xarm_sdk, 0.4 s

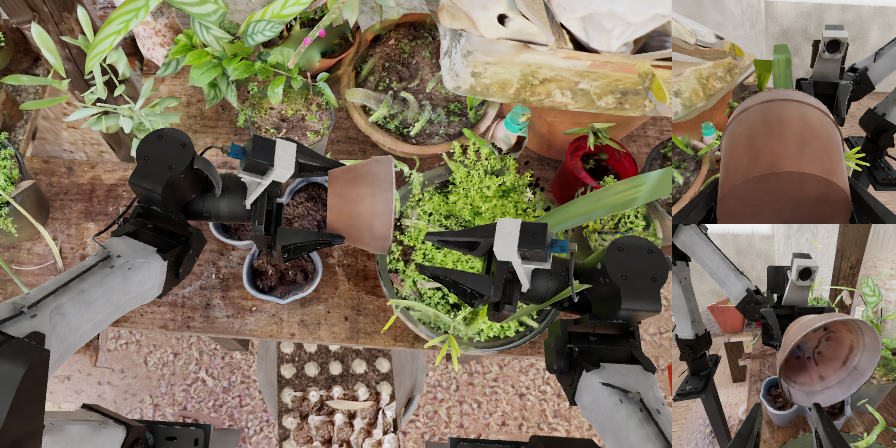R 231 -105 233, 18 98 0, 98 -18 -1, 36. L 288 6 230, 1 -100 -2, -100 -1 4, 86. Camera 51 -7 797, 35 2 -94, 5 -100 0
right.set_servo_cartesian([231.1, -104.9, 233.4, -77.9, -89.3, -22.6])
right.set_gripper_position(327)
left.set_servo_cartesian([287.9, 5.6, 230.3, 114.7, -87.3, -24.0])
left.set_gripper_position(774)

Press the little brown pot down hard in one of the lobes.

right.set_servo_cartesian([231.1, -104.9, 233.5, -77.7, -89.3, -22.9])
right.set_gripper_position(324)
left.set_servo_cartesian([289.1, 5.6, 231.8, 96.9, -89.4, -6.9])
left.set_gripper_position(750)
